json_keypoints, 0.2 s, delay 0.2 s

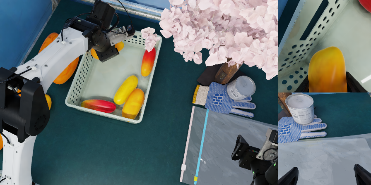R 371 -309 59, 81 1 -59, 1 -100 -1, 92. L 552 250 63, 40 0 -91, -68 -67 -30, 54. Camera 161 6 762, 35 11 -93, 31 -95 0
{"right": {"points": [274.1, -310.3, 129.5, 371.1, -253.3, 59.7, 371.7, -365.0, 58.7]}, "left": {"points": [504.0, 250.3, 173.2, 527.4, 225.6, 52.4, 577.5, 275.0, 74.5]}}

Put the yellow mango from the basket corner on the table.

{"right": {"points": [274.1, -310.3, 129.5, 371.1, -253.3, 59.7, 371.6, -365.1, 58.7]}, "left": {"points": [501.0, 253.3, 237.6, 544.0, 242.3, 124.8, 566.0, 265.3, 136.0]}}
